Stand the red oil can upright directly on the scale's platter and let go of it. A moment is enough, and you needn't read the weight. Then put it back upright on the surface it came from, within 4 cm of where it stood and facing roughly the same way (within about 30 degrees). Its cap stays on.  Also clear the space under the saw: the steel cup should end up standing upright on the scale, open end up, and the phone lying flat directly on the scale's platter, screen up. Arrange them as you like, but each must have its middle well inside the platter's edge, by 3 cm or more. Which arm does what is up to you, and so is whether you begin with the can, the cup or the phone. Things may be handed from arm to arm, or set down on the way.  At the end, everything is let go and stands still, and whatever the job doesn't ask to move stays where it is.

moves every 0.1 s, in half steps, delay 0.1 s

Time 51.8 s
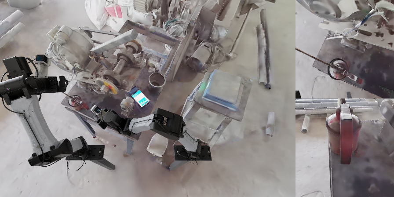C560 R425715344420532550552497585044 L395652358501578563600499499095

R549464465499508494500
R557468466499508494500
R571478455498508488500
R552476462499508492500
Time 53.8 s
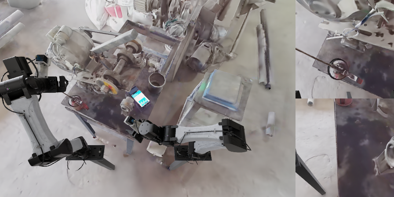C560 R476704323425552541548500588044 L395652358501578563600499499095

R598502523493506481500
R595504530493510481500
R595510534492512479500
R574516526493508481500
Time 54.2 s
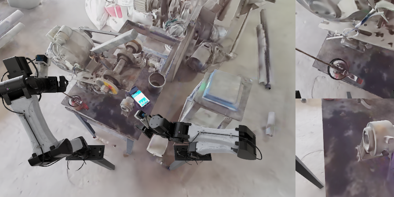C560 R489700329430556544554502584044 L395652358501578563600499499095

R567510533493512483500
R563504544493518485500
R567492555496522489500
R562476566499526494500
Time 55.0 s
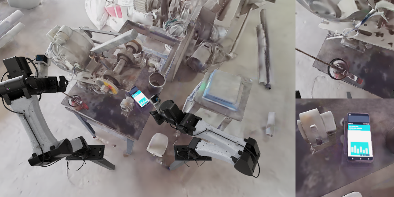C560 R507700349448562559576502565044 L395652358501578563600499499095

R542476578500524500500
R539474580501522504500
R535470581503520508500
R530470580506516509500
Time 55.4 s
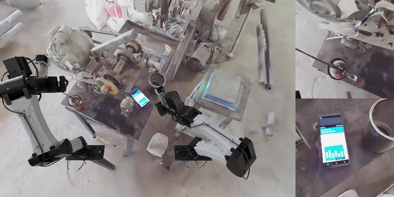C560 R515701362459565564586504551044 L395652358501578563600499499095

R529472582508514511500
R527472585508514511500
R521472575510510510500
R520474576510510510500
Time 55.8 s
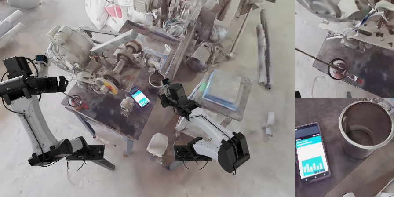C560 R521703374464565567591508541044 L395652358501578563600499499095

R522478577510510512500
R517478564510506510500
R519480564508506509500
R519478564508506509500
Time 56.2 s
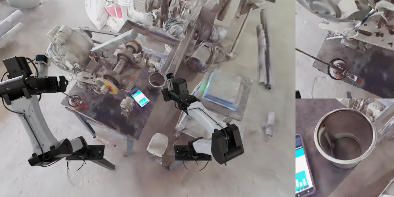C560 R526705383466564569593511535044 L395652358501578563600499499095

R514476554510506508500
R515480550507506507500
R514480544507506507500
R514482542505506507500
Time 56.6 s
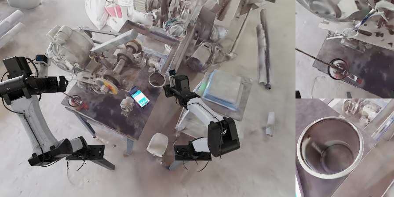C560 R528707389467563570594514531044 L395652358501578563600499499095

R515482540505506507500
R511478537505506505500
R508476533507504505500
R508476531507504505500
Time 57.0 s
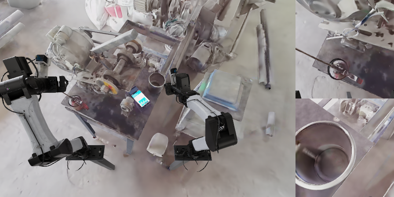C560 R530709394468563571595516528044 L395652358501578563600499499095

R511480528505504505500
R511482528503504504500
R511482527503504504500
R508480521
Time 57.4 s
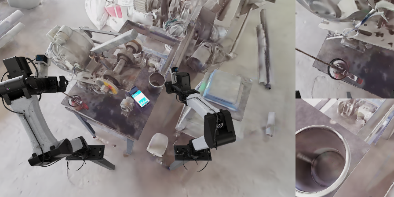C560 R532710396469563571595517526044 L395652358501578563600499499095

R505480517
R502478514
R502478514
R502476514
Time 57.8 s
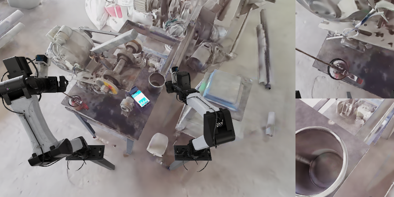C560 R532710396469563571595517526044 L395652358501578563600499499095

R502476514
R502480510
R503490504
hold
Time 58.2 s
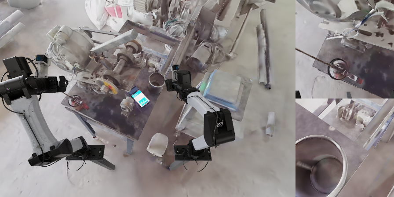C560 R532707398469561573595517526044 L395652358501578563600499499095

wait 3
R496504513502500500500
R491508528506502501500
R483524544506502501500
R479538552506502501500
R479540554
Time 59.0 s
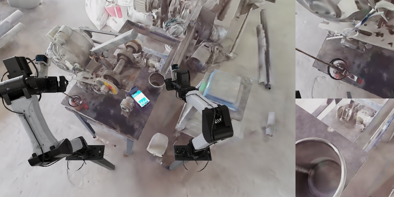C560 R531712403469562572595518525044 L395652358501578563600499499095

R477534551506502501500
R478522547506500501494
R479516542506502499494
R485518531504502499494
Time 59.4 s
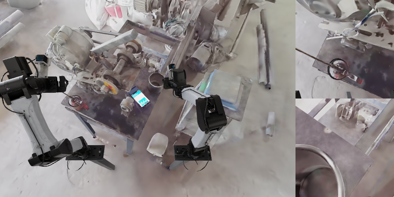C560 R528718410469562572595518526039 L395652358501578563600499499095

R488524522500502498500
R492520512500502498489
R495518505500502498490
R498518498497502496494
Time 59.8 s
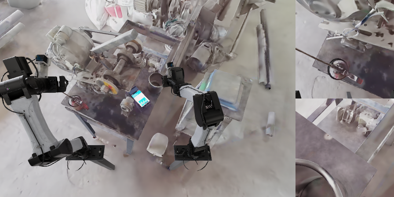C560 R527718413468560573595519526030 L395652358501578563600499499095

R502518498
R502518498
R502518498
R503520495495502497473
R503522493495502497473
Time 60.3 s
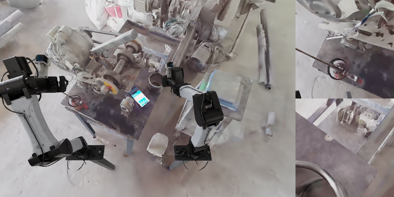C560 R526718413468560573595519526014 L395652358501578563600499499095

R506516489491502495486
R507512484489500496486
R513494483489500496486
R519476480489500496490
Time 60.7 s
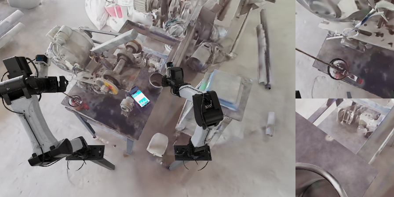C560 R526718413468561573595519526014 L395652358501578563600499499095

R525458483495500497490
R530440487502500498490
R525440493506500499490
R514442501511500502490
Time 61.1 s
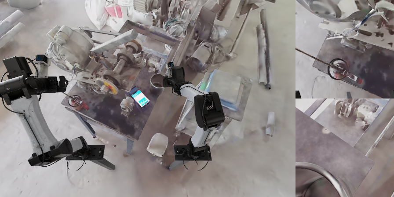C560 R529718411470566569595518524013 L395652358501578563600499499095

R503442508513498504490
R500442510515498503490
R499442508515498503490
R500442510515498503490
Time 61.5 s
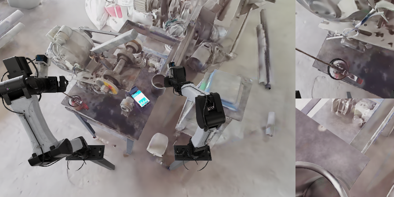C560 R530718410471567568596517523013 L395652358501578563600499499095

R498444511515498503490
R499452514515498505490
R496466513511498504490
R495482507507498503490
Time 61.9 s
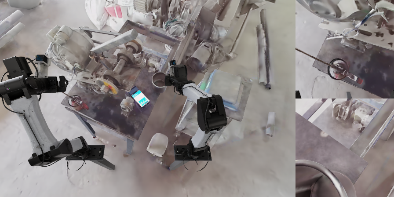C560 R531712411471564571596517524012 L395652358501578563600499499095

R493490505505498503490
R493494505
R495494505
R496496503
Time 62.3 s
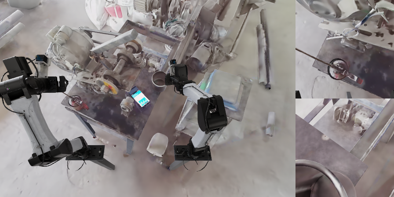C560 R531711411470563572595517525012 L395652358501578563600499499095

hold
hold
hold
hold
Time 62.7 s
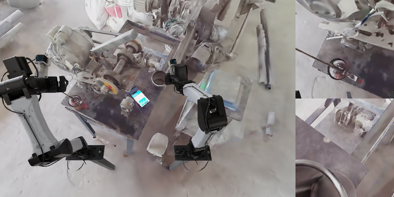C560 R530711412470562573595517525012 L395652358501578563600499499095

hold
R500504498
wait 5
R523506492492504499490
R546510486484508499490
R570504483480514500490
R587494485478518500490
R583482485480518502490
R578476490484516501490
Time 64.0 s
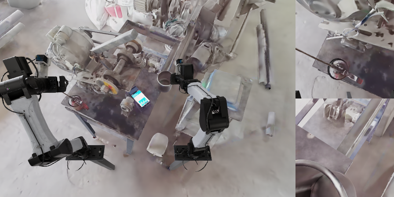C560 R544710411477567570597519514012 L395652358501578563600499499095

R575478489484516503490
R575482489484516503490
R578484490484516503490
R578482494486516502490
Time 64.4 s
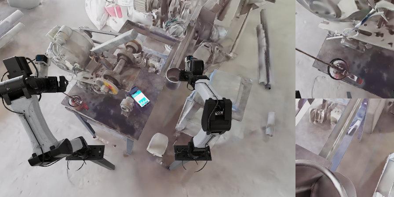C560 R557706412484569570598520502012 L395652358501578563600499499095

R579482496488516502490
R550494493488508502490
R550504495488508502490
R557512498488508502490
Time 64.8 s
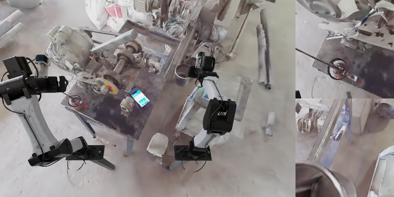C560 R570700413491569572598520492012 L395652358501578563600499499095

R570510504488512502490
R556516504488508500490
R558522506488510500490
R562528505488510500490
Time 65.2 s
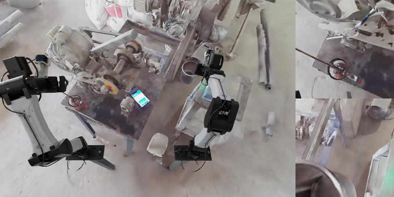C560 R580697415496568573597521486012 L395652358501578563600499499095

R573528509488512500490
R556528508490508500490
R562526507490510500490
R565528509492510501490
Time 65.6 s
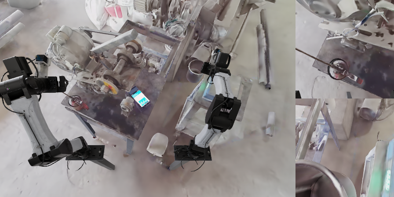C560 R592697417503568573595520478012 L395652358501578563600499499095

R576526515492512501490
R555528511492508501490
R561528510492510499490
R563528511492510499490
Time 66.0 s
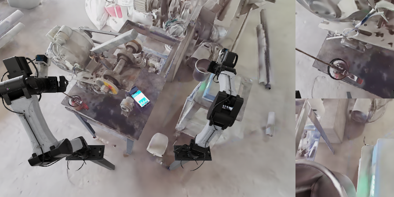C560 R603697418508568573594520471012 L395652358501578563600499499095

R576528515492512499490
R586530515492514501490
R593532510490516502490
R578534506490514502490
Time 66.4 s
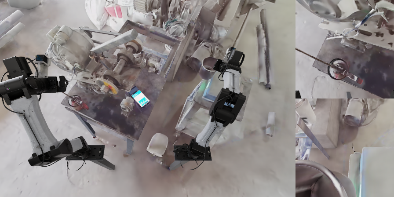C560 R614697422513567573592519466012 L395652358501578563600499499095

R573534509490514502490
R575536509490514502490
R561536510490510502490
R559544510491508504490
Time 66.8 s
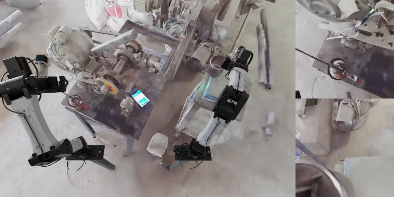C560 R627697424520565573589519459012 L395652358501578563600499499095

R565552509491508504490
R567562510491506504490
R560572508491504504490
R535564502491500504490
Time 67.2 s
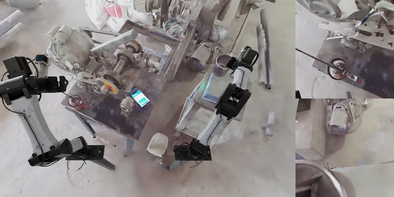C560 R639701426524566571587518454012 L395652358501578563600499499095

R525558506492498503490
R522546510
R521540513
R518542511
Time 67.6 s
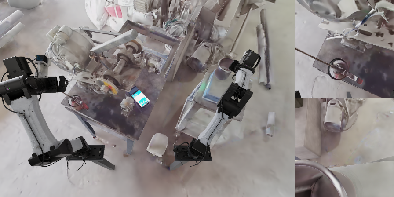C560 R643706426525567570586518452012 L395652358501578563600499499095

R514542508
R517540507
R515536505
R509538506
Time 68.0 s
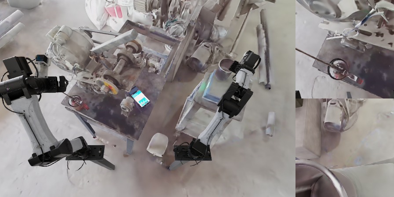C560 R646709427524567570586518453012 L395652358501578563600499499095

R503540504496496503490
R498544502494496503490
R498546500493496505490
R496548499493498505490
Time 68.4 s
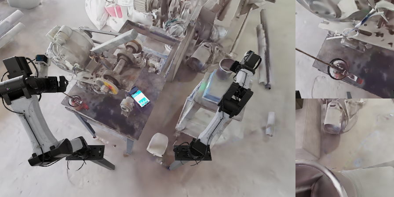C560 R646708427525566571587518453012 L395652358501578563600499499095

R496550499491498506490
R496548499493498505490
R495548497491498506490
R495550497491498506490
R495546497491498506490
R495534495493498505490
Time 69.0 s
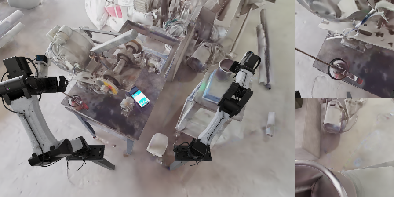C560 R646712427524567570586518453012 L395652358501578563600499499095

R495518495
R495504497
R495502497
R495502497
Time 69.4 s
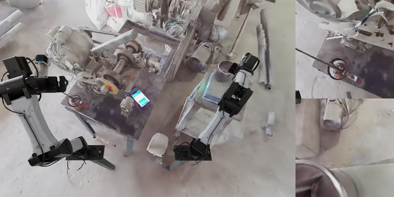C560 R646714427523568569587518453012 L395652358501578563600499499095

R497502496
R497502496
R497502496
R497502496
R497502496
R497502496
R497502496
R497502496
R497502496
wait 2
R497502496
hold
R497502496498500500528
R497502496498500500528
R493492483496500503522
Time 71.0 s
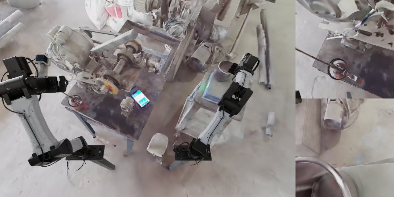C560 R646715427522569569587519454038 L395652358501578563600499499095

R493474475
R488446457
R488418445
R481404436505500491500
